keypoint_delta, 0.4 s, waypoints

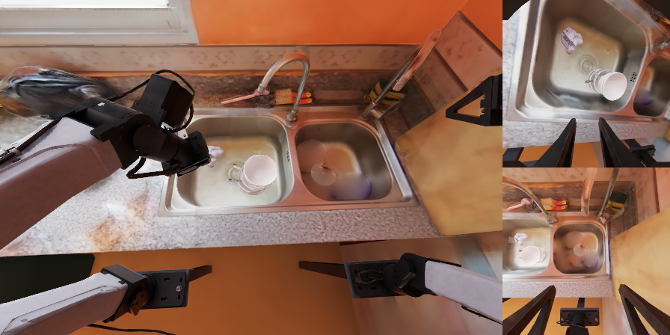R 400 233 226, -2 87 50, 100 0 3, 92. L -119 418 220, 22 93 29, 90 -30 31, 34. Camera 748, 2 90 44, 100 -2 0

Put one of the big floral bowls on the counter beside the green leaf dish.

L586619522523487498545498484
